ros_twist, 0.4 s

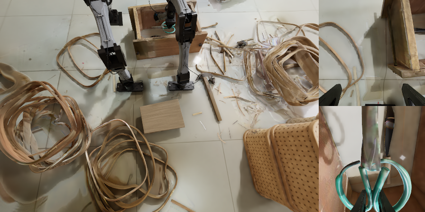R 415 -113 177, 11 2 -99, 99 0 11, 20. L 274 243 319, 47 1 -88, 1 -100 -1, 92. Camera -414 5 898, 28 -3 -96, -4 -100 2

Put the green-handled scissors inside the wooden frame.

right_twist: {linear: {x: 0.001, y: 0.004, z: -0.114}, angular: {x: -0.03, y: 0.21, z: 0.01}}
right_gripper: {position: 0.000}
left_twist: {linear: {x: 0.000, y: 0.000, z: 0.000}, angular: {x: 0.00, y: 0.00, z: 0.00}}
left_gripper: {position: 0.092}
